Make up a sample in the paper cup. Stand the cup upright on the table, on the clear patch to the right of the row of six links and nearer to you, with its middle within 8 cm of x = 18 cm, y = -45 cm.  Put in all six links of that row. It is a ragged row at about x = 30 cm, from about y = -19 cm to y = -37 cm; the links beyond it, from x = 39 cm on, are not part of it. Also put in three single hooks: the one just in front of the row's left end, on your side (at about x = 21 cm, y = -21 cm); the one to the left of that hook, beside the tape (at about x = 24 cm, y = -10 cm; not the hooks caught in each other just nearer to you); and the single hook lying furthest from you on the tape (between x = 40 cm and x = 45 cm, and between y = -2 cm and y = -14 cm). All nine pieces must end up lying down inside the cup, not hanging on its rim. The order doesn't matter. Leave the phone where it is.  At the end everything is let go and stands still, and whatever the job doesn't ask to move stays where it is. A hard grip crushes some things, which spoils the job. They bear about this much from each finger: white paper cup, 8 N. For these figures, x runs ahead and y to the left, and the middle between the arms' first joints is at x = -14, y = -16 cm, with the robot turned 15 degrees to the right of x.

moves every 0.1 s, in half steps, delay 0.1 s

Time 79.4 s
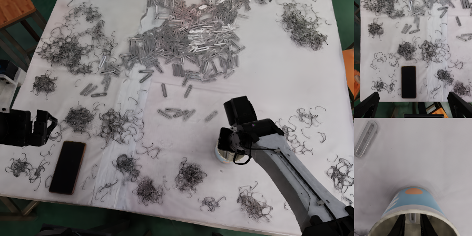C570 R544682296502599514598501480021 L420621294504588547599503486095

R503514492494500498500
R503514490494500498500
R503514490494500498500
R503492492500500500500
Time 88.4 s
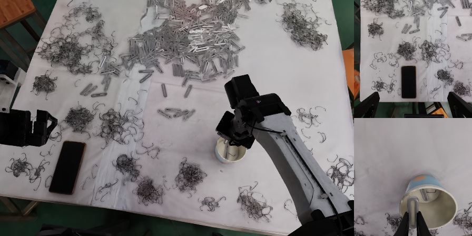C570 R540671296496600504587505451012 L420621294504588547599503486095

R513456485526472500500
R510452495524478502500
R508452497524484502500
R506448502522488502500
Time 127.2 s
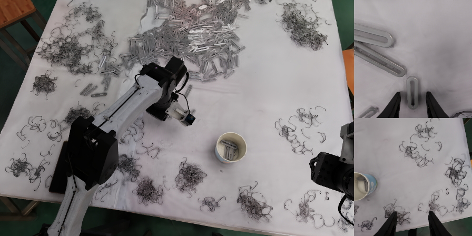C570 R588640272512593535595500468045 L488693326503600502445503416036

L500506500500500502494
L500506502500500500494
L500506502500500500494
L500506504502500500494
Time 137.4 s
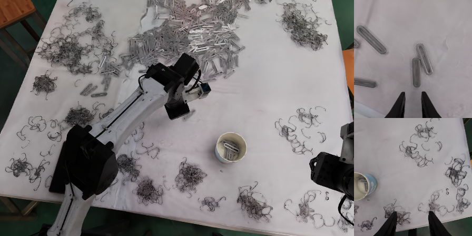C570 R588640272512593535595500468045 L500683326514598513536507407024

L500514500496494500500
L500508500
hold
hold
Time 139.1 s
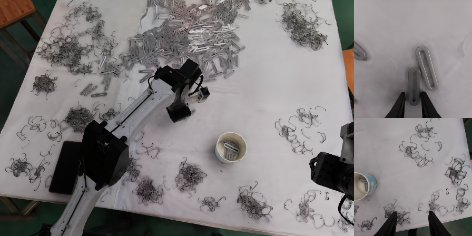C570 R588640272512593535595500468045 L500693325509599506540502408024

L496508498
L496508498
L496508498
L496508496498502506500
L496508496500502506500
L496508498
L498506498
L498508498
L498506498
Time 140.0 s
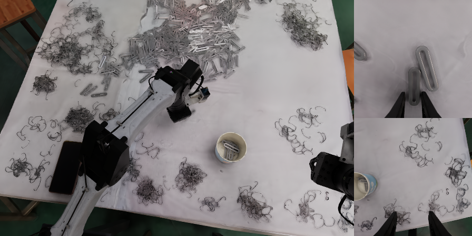C570 R588640272512593535595500468045 L500693325508599506540503408024

L498506498
L498506498
L498506498
L498506498498500500495
L498506498498500500495
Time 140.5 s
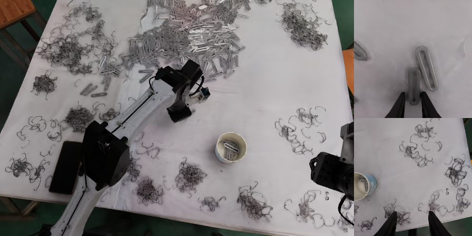C570 R588640272512593535595500468045 L500693325507600507540503408023

L498506498498500500494
L496506500498500500494
L496506502498500502494
L496506502500500502495
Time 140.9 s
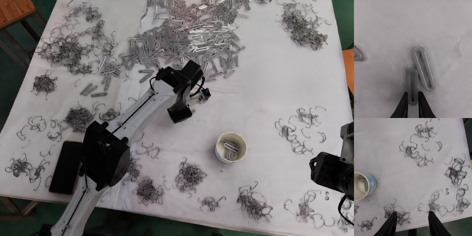C570 R588640272512593535595500468045 L500693324507600506539502408015

L498506500500500502495
L498506500500500500495
L496506498498500502495
L498486500502500500507
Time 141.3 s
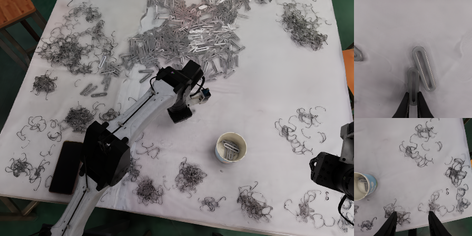C570 R588640272512593535595500468045 L500693324507600506539502408013

L500468500506500498500
L502430504513500491500
L505392508519500486500
L522362500527510486500
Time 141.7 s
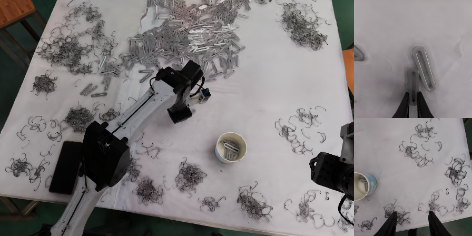C570 R588640272512593535595500468045 L500693324507600506539503408013

L542334495535520485500
L566326473541538491500
L588336449542554497500
L599356434542564503500
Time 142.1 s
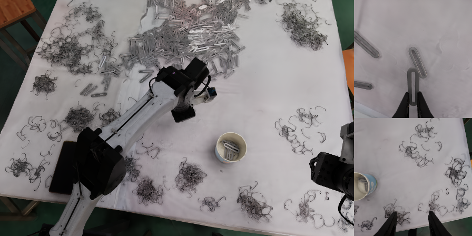C570 R588640272512593535595500468045 L505681322509598516530513405013

L599368432543568507500
L593380438545568508500
L590386445547568506500
L582406453545562504500
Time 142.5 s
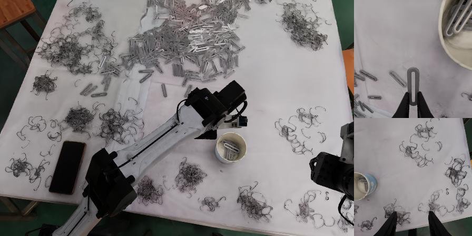C570 R588640272512593535595500468045 L522674309508596526492527404013

L581420457542558503500
L570430470538548497500
L559438479532540495500
L547438488526530494500
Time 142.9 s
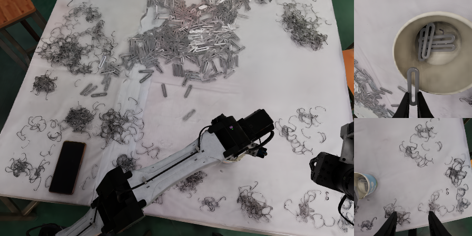C570 R588640272512593535595500468045 L534673299510593536461537416013

L544430494523524490500
L534434499521516488500
L530438502517512487500
L526440502515510487500
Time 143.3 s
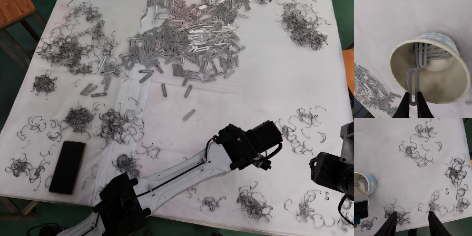C570 R588640272512593535595500468045 L538672298512590541451542424013

L524442498511510487500
L518444499509506487500
L514446501507504487500
L512446501507502487500
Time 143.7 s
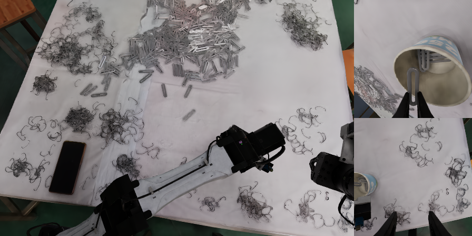C570 R588640272512593535595500468045 L540672297514589543448544427013

L512446501507502487500
L512446501507502487500
L512446501507502487500
L512448501507500487500
L510450501505500488500
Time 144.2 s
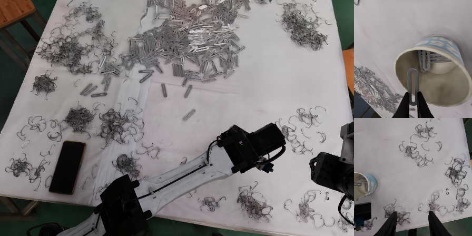C570 R588640272512593535595500468045 L541672297515589544447544427013

L508452501505500490500
L506462502503500492500
L504476502502500494500
L502494500
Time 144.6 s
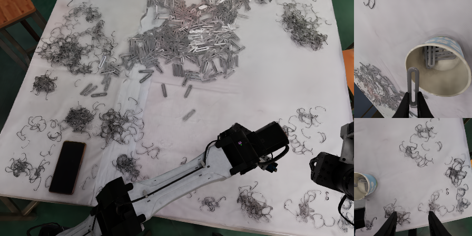C570 R588640272512593535595500468045 L542666297519587546449548429013

L500504500
L500506500
L500506500
L500506500
L500506500
L500506500
L500506500
L500506500
L500506500
L498504500
L500524502498500504500
L500544502497500508500
L500568500495500512500
L500590500493500517500
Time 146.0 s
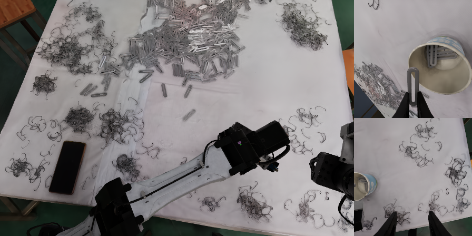C570 R588640272512593535595500468045 L542665298519587546450549429013

L500596500491500517500
L498588500493500517500
L500564500495500510500
L500544500497500508500
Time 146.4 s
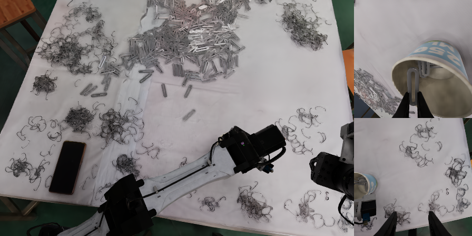C570 R588640272512593535595500468045 L542675297514589543447543427013

L500534500498500506514
L500532500498500506507
L496534500496500506500
L496534498496500506500
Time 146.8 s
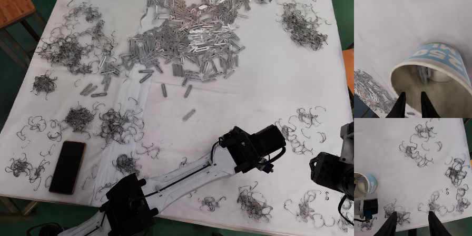C570 R588640272512593535595500468045 L542676298514589543447543427022

L496534498496500506500
L498534498496500506500
L496532498496500506500
L496506498500500502500
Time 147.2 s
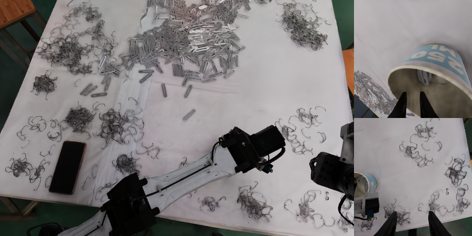C570 R588640272512593535595500468045 L542678298513590543446542427020

L498470498502500496500
L498430500505498488500
L496398500509498481500
L487386509506488477500
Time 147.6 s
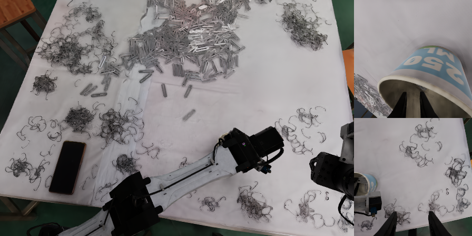C570 R588640272512593535595500468045 L542680298512590542446541427020

L480382520502478472500
L468406531494464470500
L453434542488454473500
L440454551482440473500
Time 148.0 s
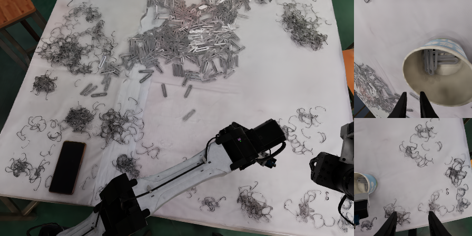C570 R588640272512593535595500468045 L541670300517589543457546422020

L436460553477434470500
L438466553475428466517
L440480551473426466517
L442490547471424466510
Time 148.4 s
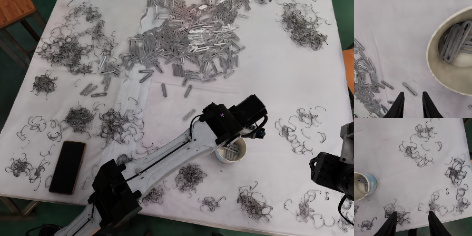C570 R588640272512593535595500468045 L530670310513591539489540409031

L445498545471424466500
L447510544469424466500
L449518544469424468500
L453528538470430472500
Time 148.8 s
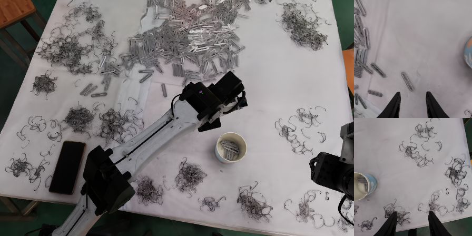C570 R588640272512593535595500468045 L521671319515594532529527408036

L457538534470436476500
L468546523472446482500
L475552518475456486500
L485552507479468492500
